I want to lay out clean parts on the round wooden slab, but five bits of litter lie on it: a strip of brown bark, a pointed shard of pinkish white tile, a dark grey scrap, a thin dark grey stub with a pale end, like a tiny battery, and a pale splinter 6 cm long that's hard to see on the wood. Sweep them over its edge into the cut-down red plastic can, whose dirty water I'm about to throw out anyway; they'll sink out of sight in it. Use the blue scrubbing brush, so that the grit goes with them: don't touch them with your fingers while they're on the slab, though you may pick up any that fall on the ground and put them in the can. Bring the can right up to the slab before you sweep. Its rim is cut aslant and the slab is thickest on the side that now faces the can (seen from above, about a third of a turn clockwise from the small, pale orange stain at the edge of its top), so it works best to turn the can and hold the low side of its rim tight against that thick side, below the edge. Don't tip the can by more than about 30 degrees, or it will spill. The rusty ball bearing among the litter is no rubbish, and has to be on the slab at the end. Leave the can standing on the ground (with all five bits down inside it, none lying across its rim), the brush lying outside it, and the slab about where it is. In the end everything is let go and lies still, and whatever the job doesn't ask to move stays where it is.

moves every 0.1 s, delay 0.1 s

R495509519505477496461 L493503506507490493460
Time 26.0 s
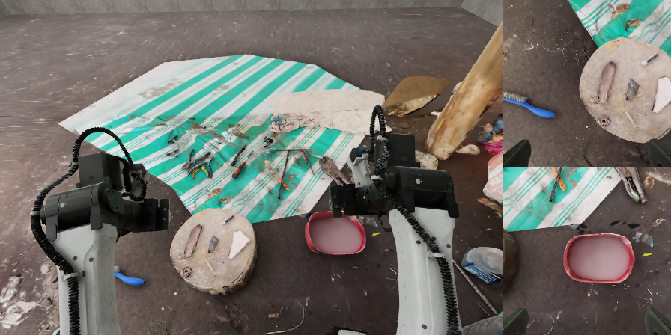C547 R556628333496587550600501507094 L433630325495588547600501509094

R490518538511453492461 L485506513513480486460
R498538542508440489480 L470527506511468479468
R506552539505437488500 L460541499508461476487
R509559526501436489500 L452559491502456473493
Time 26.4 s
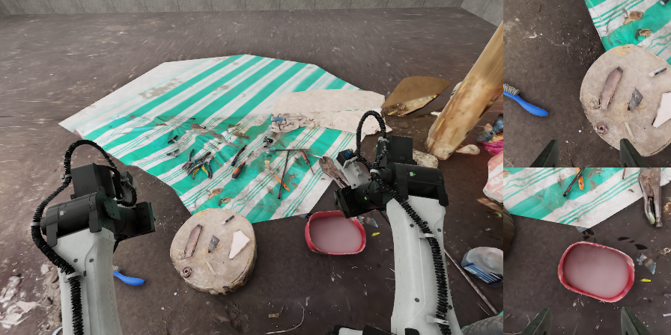C547 R558640342481588544588494548056 L424641324495589546592486537043

R508561516499435491500 L447569489498454471500
R511554517500435490500 L449571484497453471500
R515549518501437489500 L450574481496453471500
R513537523504444491500 L461564476496457474500
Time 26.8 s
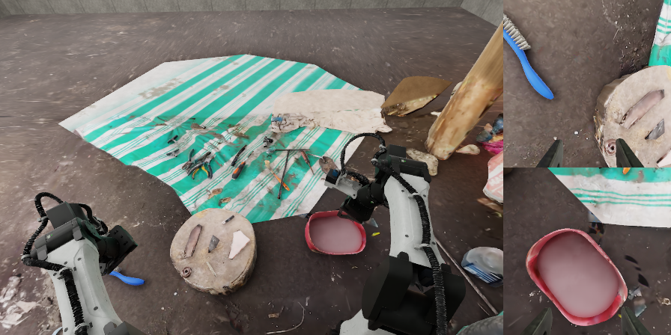C547 R564661350470592524545491589056 L407667314500594535555471578043

R510524525507450493500 L467553475496461478500
R504511520507463496500 L479534480497471484500
R501504515506473498500 L487523484498479488500
R497499505503484500500 L496511492500488492500
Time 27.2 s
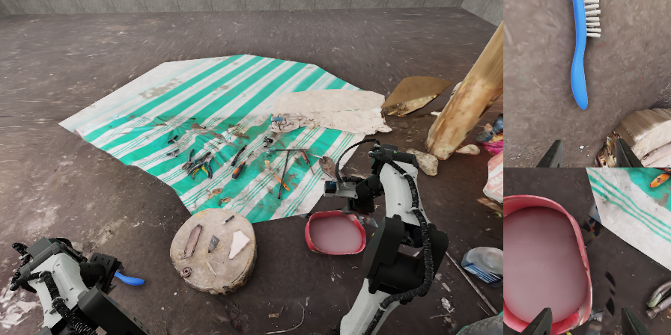C547 R569668360469593520505481598056 L397681306506595529519470593043

R495498499500491501500 L501506497501493494500
R495499496498495502500 L504504500501497495500
R495499495497497503500 L505503501501498495500
R496499495497498503500 L505503500501498496500
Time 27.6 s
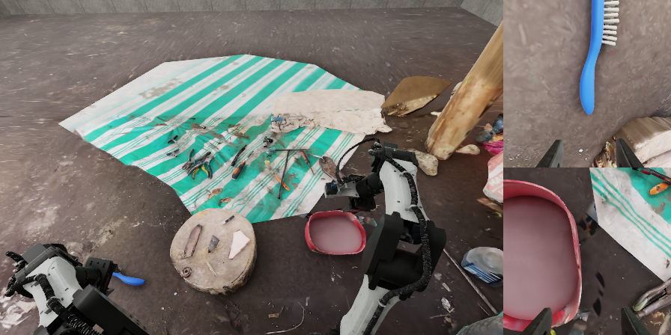C547 R569667361469593520498478598056 L396682305506595529515470594043

R496499495496499503500 L505503500501498496500
R495500495496499503500 L504502500501498496500
R495500495497499503500 L503502500501499497500
R496500496498500503500 L503501499
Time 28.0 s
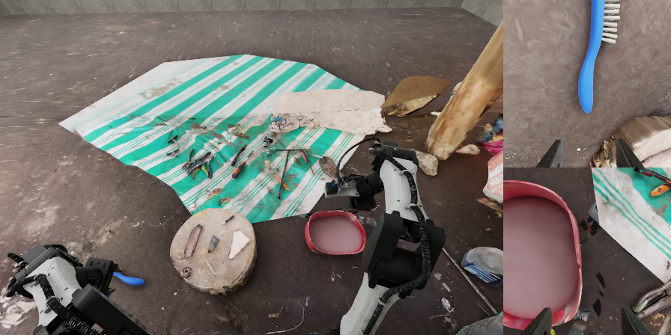C547 R569667361468593518497480598056 L397682305508595531513469594043

R497499498 L502501499
R498500499 L502500499
hold
hold
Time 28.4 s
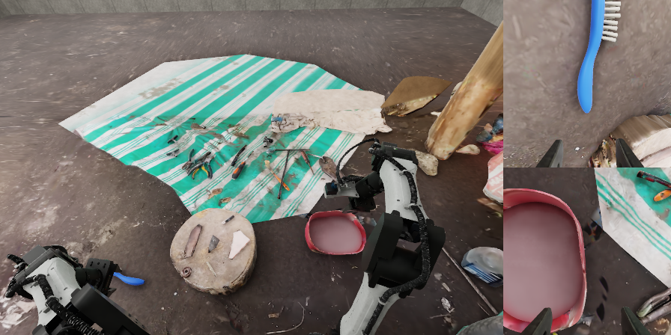C547 R568667360466592517497481598056 L397683305509595531512468594043

hold
hold
R502516517506500497500 L488512508501499507500
R503531534513500495500 L477525517503498513500
R502544529510500494500 L484536517502499511500
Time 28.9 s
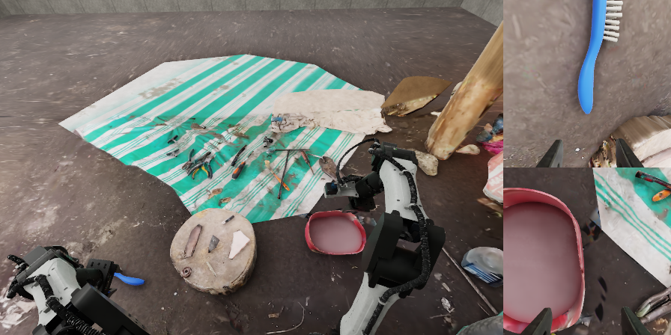C547 R568670362467592520497478598056 L396686306507594532511467594043

R498549520505500494500 L492539514500499507500
R495539514502500496500 L498533512498500505500
R493532510501500497500 L499527511498501504500
R492525503499500499500 L498520511499501504500
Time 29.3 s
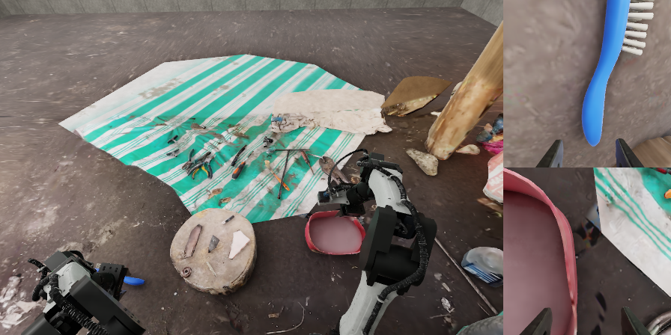C547 R565682365467592520495477597056 L398698308507595531511468594043

R489523495496499500500 L498517509500500503500
R492517496497500500500 L501514507500500501500
R495513498 L504512505499501500500
R498509501 L503508505
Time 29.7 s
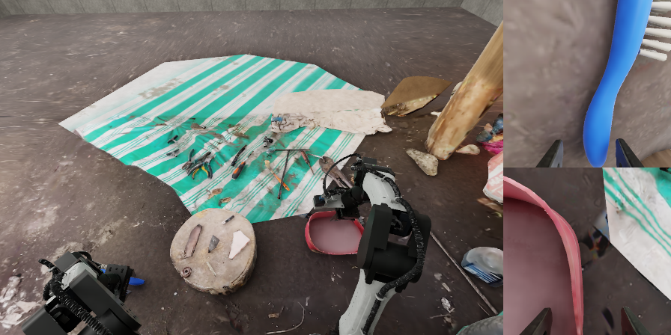C547 R562686363465592517494480598056 L399703309508595531510468594043

R499507502 L501504505
R499507502 L500502505
R499507501 L499502504
R500506501 L500502504
